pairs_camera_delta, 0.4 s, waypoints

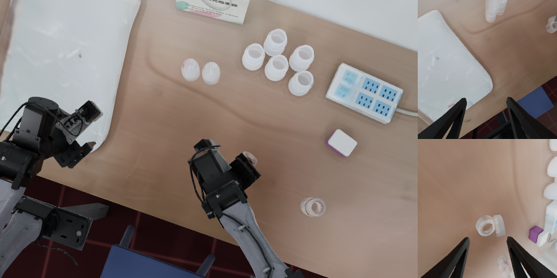R 71 75 1357, 26 -25 93, 71 -61 -36, 65. L -280 -14 1252, 36 -20 91, 62 78 -7, 69. Camera 1412, 0 -9 -100

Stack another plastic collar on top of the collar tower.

R: position x=-1 y=+2 z=-13 rotation rx=+8.1 ry=-6.2 rz=+22.0 grip=+1 | L: position x=+0 y=+0 z=+0 grip=+1
